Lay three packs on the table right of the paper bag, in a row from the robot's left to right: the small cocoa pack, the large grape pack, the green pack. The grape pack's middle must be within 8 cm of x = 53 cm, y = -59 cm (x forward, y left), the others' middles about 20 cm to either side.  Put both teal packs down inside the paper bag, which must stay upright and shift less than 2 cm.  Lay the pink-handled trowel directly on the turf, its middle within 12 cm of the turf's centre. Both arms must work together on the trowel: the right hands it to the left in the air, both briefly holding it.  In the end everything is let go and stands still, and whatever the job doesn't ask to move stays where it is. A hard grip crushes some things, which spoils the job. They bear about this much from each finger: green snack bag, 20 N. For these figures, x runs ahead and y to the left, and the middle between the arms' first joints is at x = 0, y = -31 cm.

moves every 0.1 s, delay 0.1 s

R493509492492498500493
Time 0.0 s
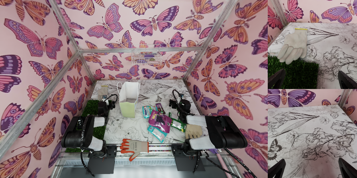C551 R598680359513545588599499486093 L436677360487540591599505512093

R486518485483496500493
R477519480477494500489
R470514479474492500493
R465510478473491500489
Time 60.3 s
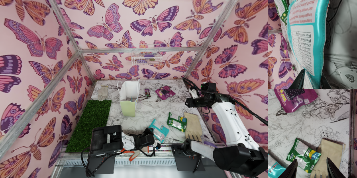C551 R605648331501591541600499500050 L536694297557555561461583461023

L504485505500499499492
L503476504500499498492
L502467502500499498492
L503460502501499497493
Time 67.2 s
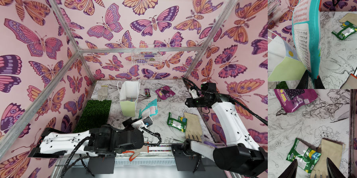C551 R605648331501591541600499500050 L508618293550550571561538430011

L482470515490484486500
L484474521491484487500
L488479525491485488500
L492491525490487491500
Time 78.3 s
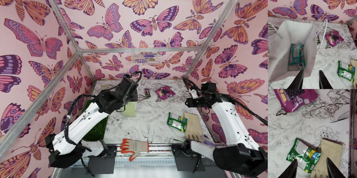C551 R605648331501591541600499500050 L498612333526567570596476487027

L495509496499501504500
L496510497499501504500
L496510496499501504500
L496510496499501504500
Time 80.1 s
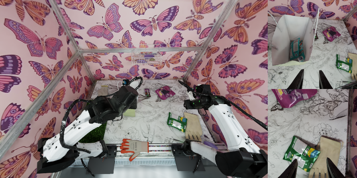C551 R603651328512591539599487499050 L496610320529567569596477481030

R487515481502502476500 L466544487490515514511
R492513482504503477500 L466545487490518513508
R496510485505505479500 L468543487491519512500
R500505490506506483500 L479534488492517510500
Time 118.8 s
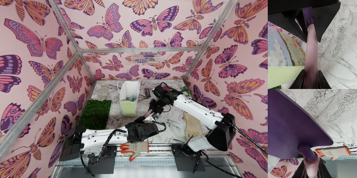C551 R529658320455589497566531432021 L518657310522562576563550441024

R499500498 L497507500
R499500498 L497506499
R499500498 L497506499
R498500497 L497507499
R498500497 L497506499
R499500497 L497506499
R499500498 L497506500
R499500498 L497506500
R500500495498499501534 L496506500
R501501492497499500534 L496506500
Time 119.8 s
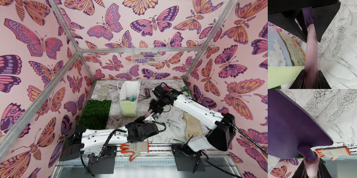C551 R528658320455589497566531432033 L518658310522562575563550440024

R511493488495498498522 L497505499
R520487485494496495500
R529476490495495495500
R533466498498494497500
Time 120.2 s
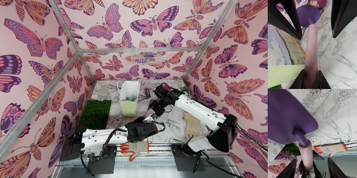C551 R532654317455589492568528432055 L517659310521563575562550440024

R534460515502498500500
R532459526504502501500
R521474520
R510493508
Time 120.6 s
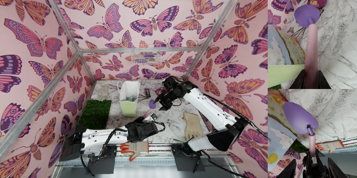C551 R542637325451587503563537432055 L517659310521564574562550440024

R503510499495497497500
R500513498495497497500
R500511500496498497500
R499511501496498497500
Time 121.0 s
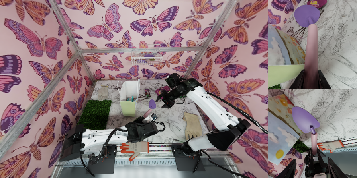C551 R542637325452587501564536432055 L517659310521564574563550440024

R500511502496499497500
R499511502497499497500
R499510502497499497500
R499510503497499497500
R499510503497499497500
R499510502497499497500
R499510503497499497500
R499510503497499497500
R499510503497499497500
R499510503497499497500 L485508483490513509490
R499510502497499498500 L469517467480525517490
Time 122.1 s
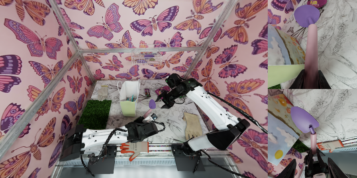C551 R542638324452588499564535432055 L517660309521565573561549438024

R499508502498499498500 L451516455474533519490
R500504501 L441511451472535518490
R500502501 L435509448472537516490
R500502501 L432510445471538515490
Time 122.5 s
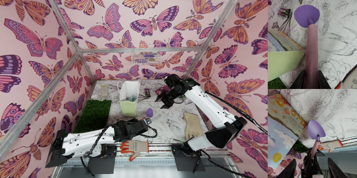C551 R542639325453588498565533431055 L501661298529583548534538414024

R500502501 L430511448472536513490
R500502501 L432509451474535511490
R500502501 L438508460479530509490
R500502501 L444507466482526507490
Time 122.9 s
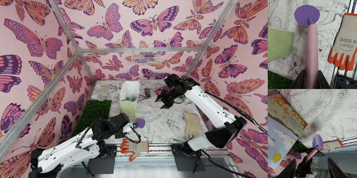C551 R542640325453588497565533431055 L479661290528594522511519402024

L450506477487521506490
L454505486491518505490
L459504494495515504490
L462502500498513502490
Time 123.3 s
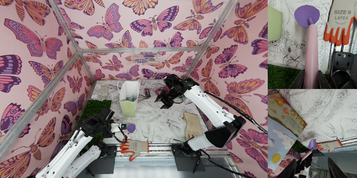C551 R542640325453588497566532432055 L462662289522597513506512401024

L463503502499510501490
L463504502500508500490
L464504499501505498490
L466504496501502497490
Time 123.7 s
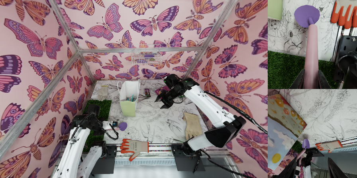C551 R542640325454589497566532432055 L446664293516598513511511401024

L468504495503496495490
L470503497505491493490
L467504506511481489490
L464506518517472486490
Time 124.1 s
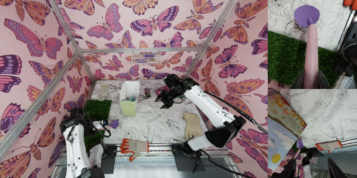C551 R542640325454589497566532432055 L431665292514597519531514406024

L463511523521468483490
L465515526524466481490
L467517523526466480490
L468518522528465480490
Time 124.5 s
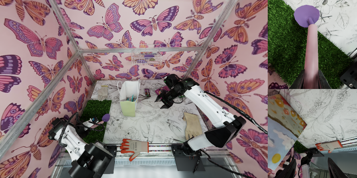C551 R542640325454589497566532432055 L417671296517590540569518429024

L471517519528467480490
L473514517527468481490
L476511514525472483490
L479510512523474485490
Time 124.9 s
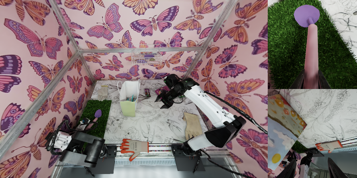C551 R542640325454589497566532432055 L407680297515577562592512462024

L484510508519479488490
L487512505516482490490
L494513504512489493490
L500514504509494495490
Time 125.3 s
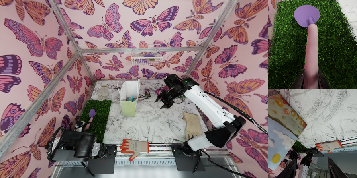C551 R542640325454589497566532432055 L402687297509569572598505483024

L505513505507498497490
L506512505506499497490
L507509505505499497490
L507508504504499497490
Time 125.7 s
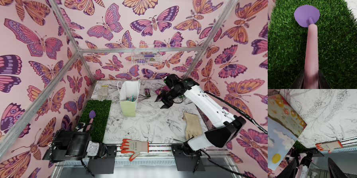C551 R542640325454589497566532432055 L402693297509569572599503484024

L507505504504499497490
L508505503503499496490
L509502503503499496490
L509501503503500496490
